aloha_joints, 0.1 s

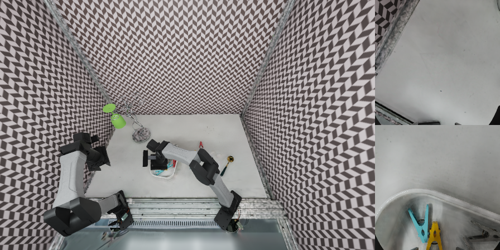R joints 8 124 101 -50 -14 -41, 237 87 44, -5 37 -93, 98 18 2, 49. L joints 79 68 69 -74 -1 -4, 175 388 177, 26 15 -96, 50 -87 0, 49. Camera -113 -88 881, 64 2 -77, 0 -100 -2
[1.386, 1.180, 1.204, -1.294, -0.023, -0.073, 0.66, 0.141, 2.168, 1.760, -0.865, -0.244, -0.721, 0.66]

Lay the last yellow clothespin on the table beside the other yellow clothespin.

[1.386, 1.180, 1.204, -1.294, -0.023, -0.073, 0.65, 0.144, 2.177, 1.755, -0.871, -0.232, -0.695, 0.66]
